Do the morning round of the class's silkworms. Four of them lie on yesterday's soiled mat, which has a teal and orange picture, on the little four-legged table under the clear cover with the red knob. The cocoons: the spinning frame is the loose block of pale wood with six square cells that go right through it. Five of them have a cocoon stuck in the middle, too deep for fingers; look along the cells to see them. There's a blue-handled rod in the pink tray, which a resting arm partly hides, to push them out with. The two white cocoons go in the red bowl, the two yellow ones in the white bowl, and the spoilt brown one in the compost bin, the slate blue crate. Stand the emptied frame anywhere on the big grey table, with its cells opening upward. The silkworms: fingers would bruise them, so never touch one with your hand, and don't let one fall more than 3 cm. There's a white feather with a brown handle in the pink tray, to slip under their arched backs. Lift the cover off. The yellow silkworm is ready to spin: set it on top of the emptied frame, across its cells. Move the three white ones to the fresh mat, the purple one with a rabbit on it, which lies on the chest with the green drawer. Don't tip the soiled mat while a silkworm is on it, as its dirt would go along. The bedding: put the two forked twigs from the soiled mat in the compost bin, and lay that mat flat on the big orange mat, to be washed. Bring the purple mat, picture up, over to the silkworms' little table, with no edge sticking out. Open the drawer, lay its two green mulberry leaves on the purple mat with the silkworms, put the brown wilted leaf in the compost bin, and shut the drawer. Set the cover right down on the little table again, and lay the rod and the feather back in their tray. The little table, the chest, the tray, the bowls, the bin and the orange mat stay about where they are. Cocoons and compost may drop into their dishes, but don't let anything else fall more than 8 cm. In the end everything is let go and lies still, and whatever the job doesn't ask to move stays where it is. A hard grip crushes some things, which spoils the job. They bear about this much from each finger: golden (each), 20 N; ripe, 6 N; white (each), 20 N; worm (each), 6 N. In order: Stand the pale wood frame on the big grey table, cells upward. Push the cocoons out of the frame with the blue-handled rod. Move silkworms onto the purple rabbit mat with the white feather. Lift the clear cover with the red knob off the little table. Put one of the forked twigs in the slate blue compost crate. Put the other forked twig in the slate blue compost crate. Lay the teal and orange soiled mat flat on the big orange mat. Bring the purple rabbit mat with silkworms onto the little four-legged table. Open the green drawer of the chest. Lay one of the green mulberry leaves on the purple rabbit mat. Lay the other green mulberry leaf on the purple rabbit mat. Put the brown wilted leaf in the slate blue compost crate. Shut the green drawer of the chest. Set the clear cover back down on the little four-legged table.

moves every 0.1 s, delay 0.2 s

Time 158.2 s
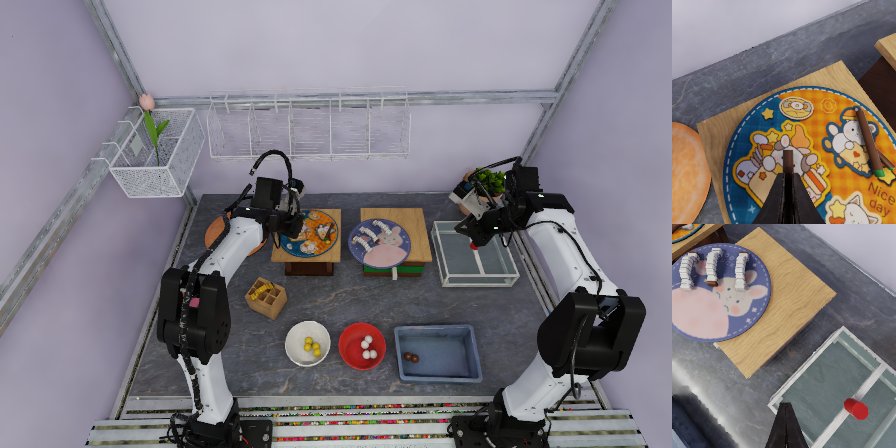C550 R573669384455577546571500570000 L472681402534572560588498452007

L517486474502500499494
L520484474503500499494
L525482469504501499494
L522478478505501498494
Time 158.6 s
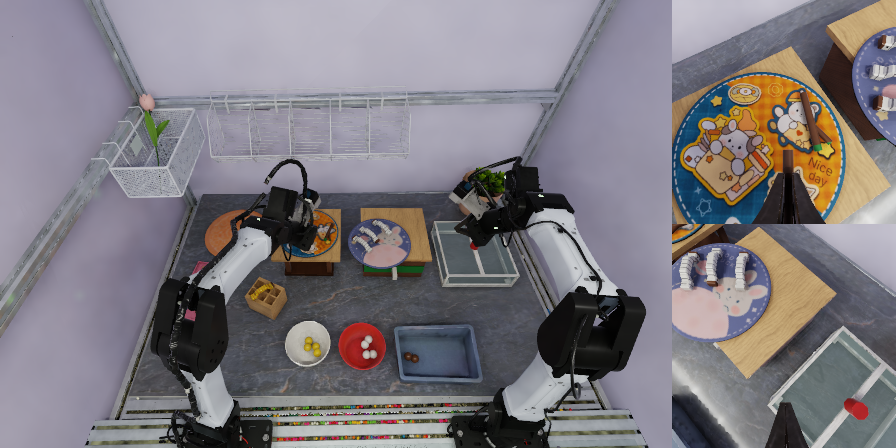C550 R573669384455577546571500570000 L479683392536575556586497449007

L521476480506501498494
L521478479505500498494
L524481474505501498494
L520480478505500498494
